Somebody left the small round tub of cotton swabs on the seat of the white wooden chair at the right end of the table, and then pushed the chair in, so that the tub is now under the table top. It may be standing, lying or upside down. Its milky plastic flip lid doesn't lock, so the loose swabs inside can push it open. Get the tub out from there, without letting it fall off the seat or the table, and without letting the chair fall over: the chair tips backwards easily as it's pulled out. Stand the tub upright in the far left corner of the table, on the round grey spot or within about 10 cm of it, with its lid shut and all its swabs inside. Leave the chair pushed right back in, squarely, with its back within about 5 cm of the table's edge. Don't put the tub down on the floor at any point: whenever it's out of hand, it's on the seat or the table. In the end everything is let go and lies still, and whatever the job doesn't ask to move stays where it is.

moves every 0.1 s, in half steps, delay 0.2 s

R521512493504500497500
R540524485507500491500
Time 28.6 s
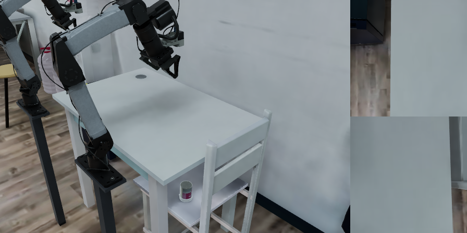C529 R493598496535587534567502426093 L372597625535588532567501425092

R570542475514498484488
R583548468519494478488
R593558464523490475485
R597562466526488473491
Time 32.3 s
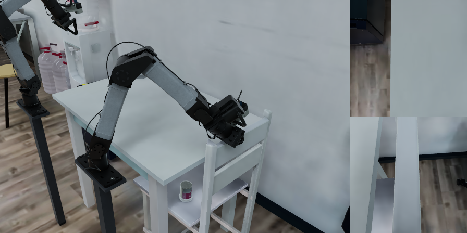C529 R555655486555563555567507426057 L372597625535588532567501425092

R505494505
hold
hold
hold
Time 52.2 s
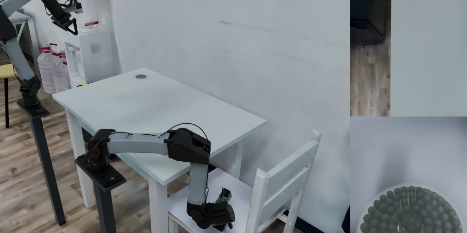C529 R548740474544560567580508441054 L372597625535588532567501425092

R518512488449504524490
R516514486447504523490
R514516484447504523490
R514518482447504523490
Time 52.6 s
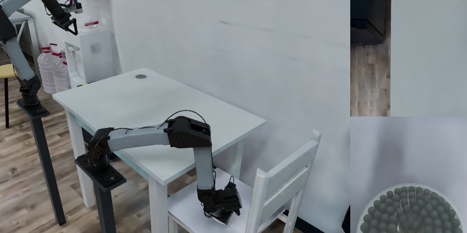C529 R549740476532577554580508441054 L372597625535588532567501425092

R513520479447504523490
R511522477447504523490
R511524475449506522490
R509524475453508520490
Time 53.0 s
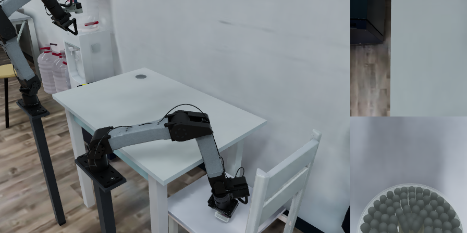C529 R550740478519591537581507442054 L372597625535588532567501425092

R509524473455508519490
R508524473457506519490
R506516469462506517490
R505508464464506514490
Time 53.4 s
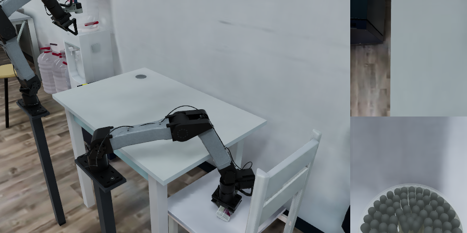C529 R551741479508597521581507442054 L372597625535588532567501425092

R503472458464506514490
R506434456466504514490
R515388464475504505490
R528354469483502494490
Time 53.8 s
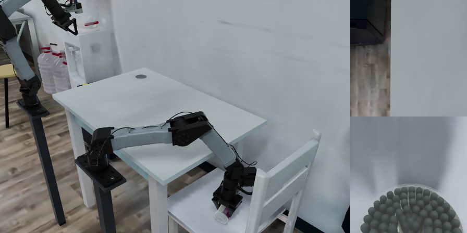C529 R549742476495600505580507440054 L372597625535588532567501425092

R531316476489502489490
R537294479494502483490
R533290482496502483490
R518298484497502490490
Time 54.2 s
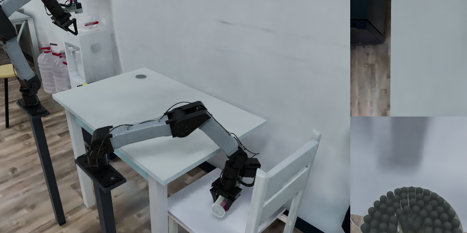C529 R545725472486599495579508440054 L372597625535588532567501425092

R508306485497502492490
R506308485497500492490
R505304489497500490490
R511300493500500486490
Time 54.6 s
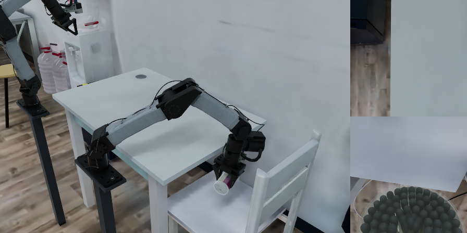C529 R544697472486599495579508440054 L372597625535588532567501425092

R499314510498500482490
R479332524498500482490
R437372548498500486490
R400408570497500492490
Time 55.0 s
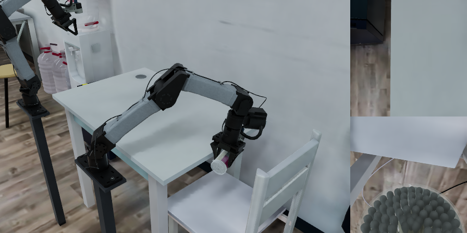C529 R541672472485599494579509440054 L372597625535588532567501425092

R377440581496500498490
R377452583497504496490
R377458583497506496490
R376458585499508494490
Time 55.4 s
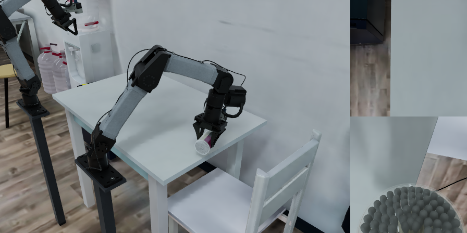C529 R526661482485598491582508443054 L372597625535588532567501425092

R376462587499510492490
R374466587499512494490
R374472587499512494490
R374476587499514494490
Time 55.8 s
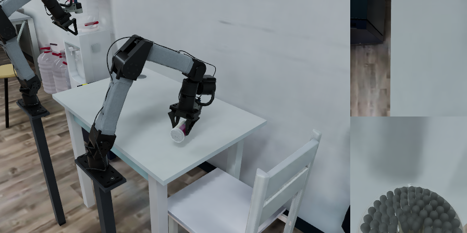C529 R501658498484598486584506446054 L372597625535588532567501425092

R372482587499514494490
R372484587499516494490
R370486584499516496490
R370486584499516496490
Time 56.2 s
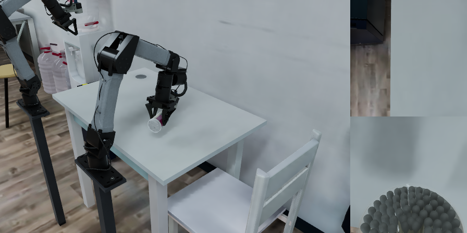C529 R479658514485597482586504448054 L372597625535588532567501425092

R378490583499516496490
R388496585498518498490
R419516564498518498490
R446532546498516500490
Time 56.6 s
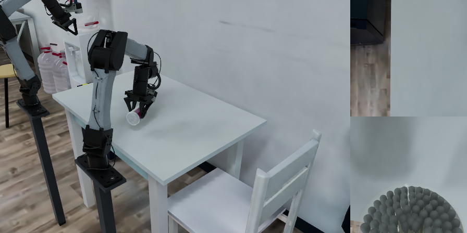C529 R459658526487597480586501449054 L372597625535588532567501425092

R476540527500514498490
R494544517500512498490
R499534504498508498490
R501528494496506499490
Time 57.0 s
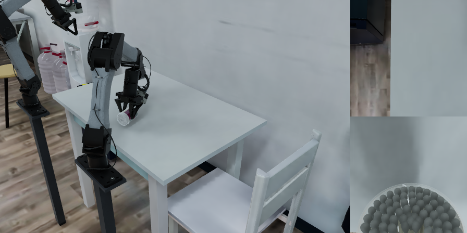C529 R447664535486597479584500446054 L372597625535588532567501425092

R501516494
R501506496
hold
hold
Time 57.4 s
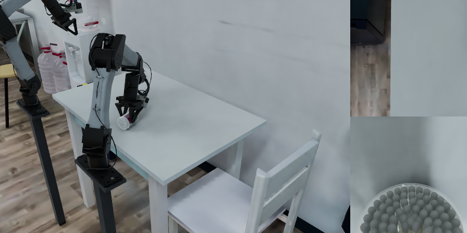C529 R447669535486597479583500444054 L372597625535588532567501425092

R500500498500502500540
R500500498500502500540
R502498498500502500523
R502498502
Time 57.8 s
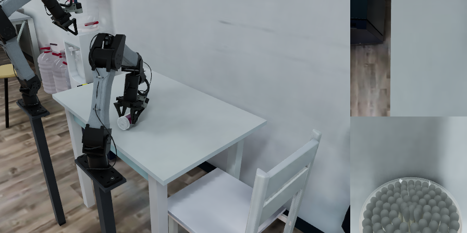C529 R447670535486597479582500443069 L372597625535588532567501425092

hold
hold
R505472507 L512506487501512504500
R509446511 L524512473505522509500
R515410524 L543524451508542515500
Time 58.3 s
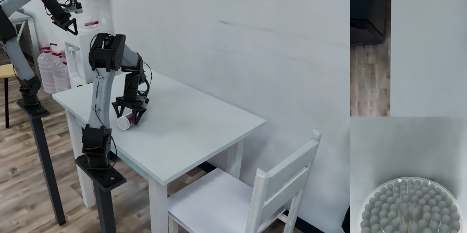C529 R447670535486597479582500443092 L372597625535588532567501425092

R521386537508498497500 L552532436514556520500
R539396523517500496500 L562534427517566522500
R558418507521502497500 L564534422519572525500
R589438467527506497496 L564536422521574525500
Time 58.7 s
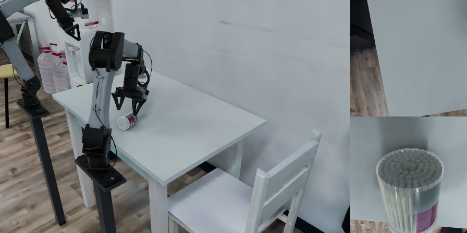C529 R447657536485596477582499443092 L380602616535590525547506412092

R612440446537506495500 L566540424523576527500
R635444418545506494492 L568546426521576529500
R645450404547504494494 L570550426520576531500
R648458398547502494493 L570550426523576529500
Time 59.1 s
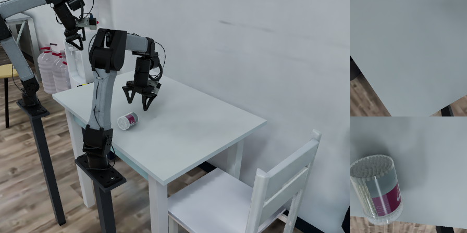C529 R459651533485598487578504437089 L389606603534592519510517402092

R646460398547498494495 L570548424523578527500
R642462399547494492493 L570544422523578523500
R641462403550492488495 L570540422524580521500
R643462407549490478493 L573534419522580519500
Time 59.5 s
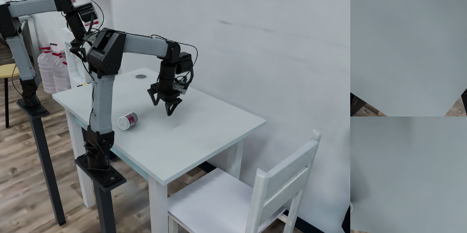C529 R489645513488598515567519429078 L402617587524596514460523411092

R652460413546490470495 L575532419522582517500
R655470411541492465494 L575534417522582515500
R655476407535492460500 L573538415522584515500
R654478403530494451495 L570538412522584515500
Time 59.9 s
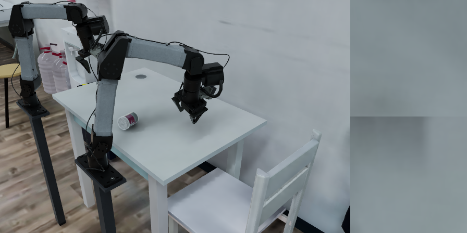C529 R514641495498593537565530430070 L412625574517598514424522439092

R654478401527496447500 L570540410520584515500
R652480396523498444495 L570542410520584515495
R653482394519500444500 L570542410520586517495
R649484394519502444495 L568544410522586517500
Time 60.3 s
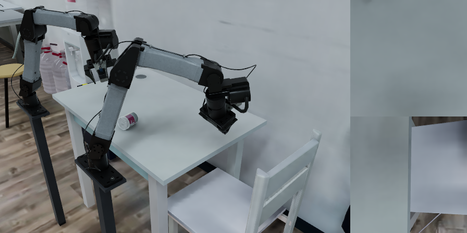C529 R541641476521584549567524430064 L423633559514598517404517478091

R647482394517502444500 L564546407522588519500
R636486400516502452500 L558544413520584519500
R624490409515500460500 L555544418520580517500
R593494435511498473500 L546544439517564512500
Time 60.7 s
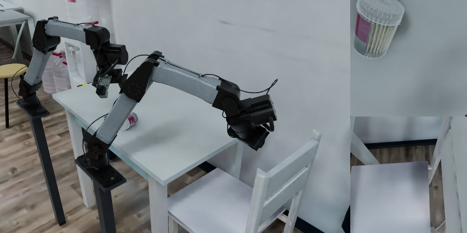C529 R567641457548570553568509427059 L434640544512597520403508522088

R568496454506494483500 L538546456513552510500
R546490472504494488500 L525546481509534507500
R535488478501494490500 L516544498505520505500
R520488484501496492500 L508528501504512502500
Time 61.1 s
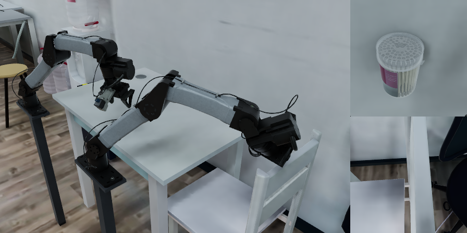C529 R583643446556561556567505426059 L442648535512597523414498551088

R510490485501496492500 L498522504503506504500
R504490488501498494500 L498512502
R504490488501498494500 L500508502
R503490490 L500506500
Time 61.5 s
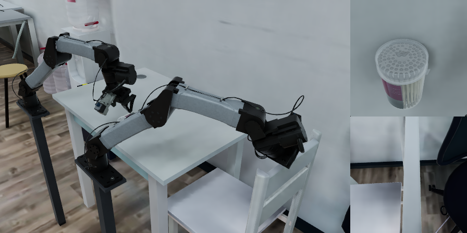C529 R586643445557560557568504427059 L443652535512596524417497556088

R503490490 L500506500
R503492490 L500506500
R503494494 L500506502
L500504502
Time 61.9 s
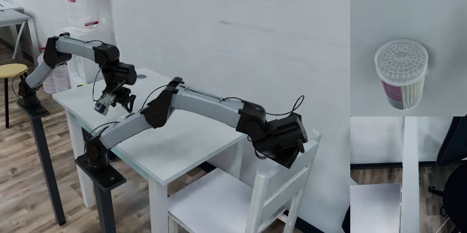C529 R586642444557559557568504427059 L443652535512596524418496557088

hold
hold
hold
hold
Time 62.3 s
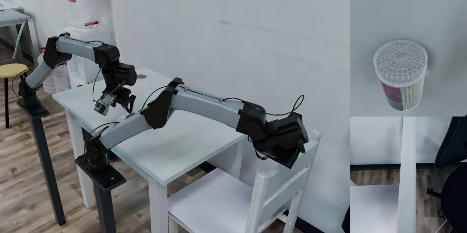C529 R586642444558558557569503428059 L443652535512596524418496557088

hold
R509512511488502502500 L505514505497498496500
R516522520475504505500 L511524507493498491500
R529540528454510510500 L510528513491496489500
R536554547442510513500 L514508520488496484500
R538566549444510513500 L519502523490496485500
R534574535452510510500 L518510520491498489500
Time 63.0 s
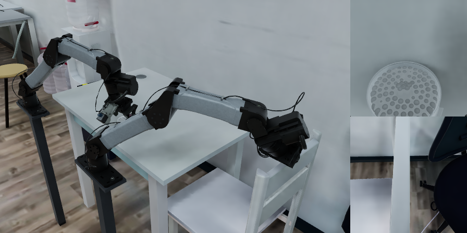C529 R588643444558563551567498426059 L444663535513596524418497557088

R525572509467512508500 L515514512493498493500
R520564499477510505500 L509512509495500495500
R515536492486508500500 L509506505494500497500
R509514493490506499500 L507508505
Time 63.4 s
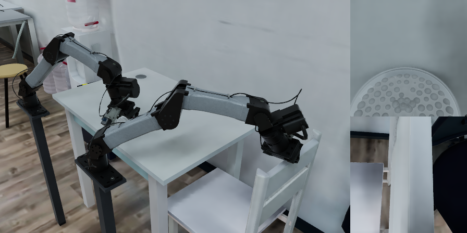C529 R593654454554576535568485428059 L447669539518596522417503555088

R506500497494504499500 L508502503
R502500500496504499500
hold
hold
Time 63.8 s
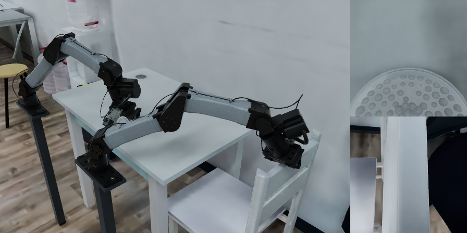C529 R595659452555578531566482427059 L448671539520596521417505556088

R496504501
R498500504
R499494506
R501490506
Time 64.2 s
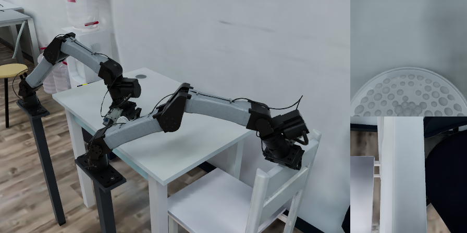C529 R595660451555578529565481427059 L448671539520596520417506555088

R501490506
R499490504
R500490500
R500488500
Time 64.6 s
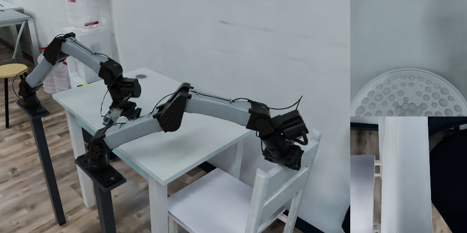C529 R595660452555579528565481427059 L448671539519596519417506555088

R502482500
R502482500
R502482500
R502484500
R502490500
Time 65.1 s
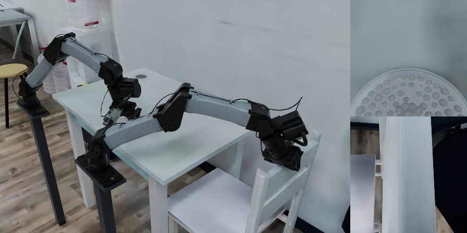C529 R594661452554579528565482426059 L448671539519596519417506555088

hold
hold
hold
R494502528506494503481 L500498500500500498460
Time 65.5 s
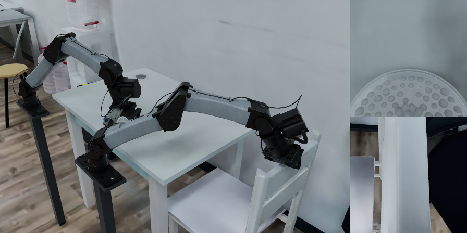C529 R595659452555578528565481426059 L448671539519596519417506555088

R489506555513488506481 L500498500500500498460
R475508586521482509491 L498498500502500500460
R465510604525478511500 L496498501502500500460
R461510604525478511500 L496498501502500500460
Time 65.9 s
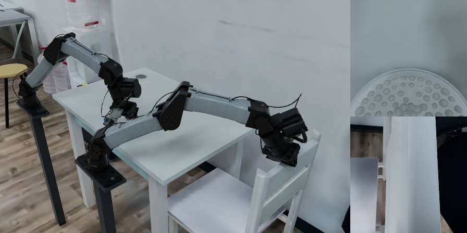C529 R594660454554579530566482427040 L449671539520596519417507555053

R458508608523478511500 L496500501502500500460
R458510610521476509500
R456512611521476509500 L496500499
R455512613521476509500 L494474501
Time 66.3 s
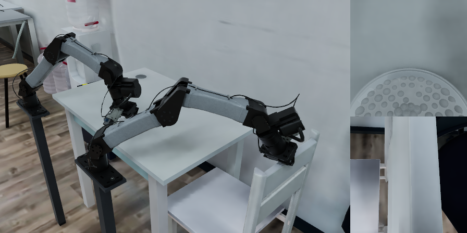C529 R592659456554578531565484426040 L449671539520596519417507555053

R453512615519476510500 L494448503
R449512616519476510500 L492414513497494496490
R447512618519476510500 L504382515492488485490
R442514622519476510500 L510374530486472470490
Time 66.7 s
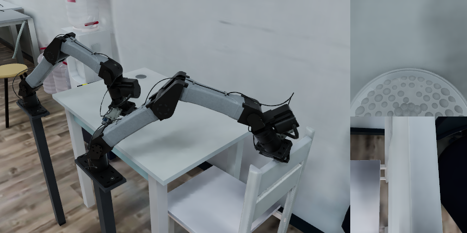C529 R589659460554578531565484426040 L446671540516596521417501555053

R440514621519476510500 L512378546481456459490
R438514623519474510500 L497400568480440455490
R434514623519474510500 L484426579477432457490
R432514624519476510500 L477438584477426459490
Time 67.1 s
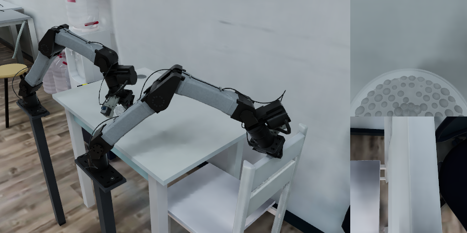C529 R585659465554578532566484426040 L444659546522596519411512544053

R428514624519476512500 L477436586477424457490
R428514626519476512500 L481434586476422453490
R426516626517476512500 L481436588476422453490
R426516624517476512500 L478444590474422452490
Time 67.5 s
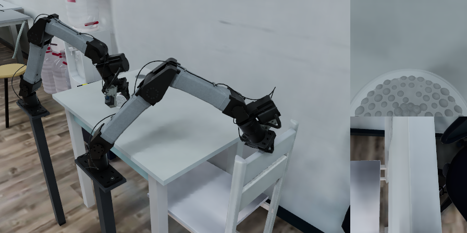C529 R579659472554578532567485427040 L440654559534592520406532510053

R424516621517476512500 L478452592472424450490
R424516619519476512500 L476458592472426448490
R423516617517478512500 L476464590472426448490
R423516617517478512500 L474466589472428448490
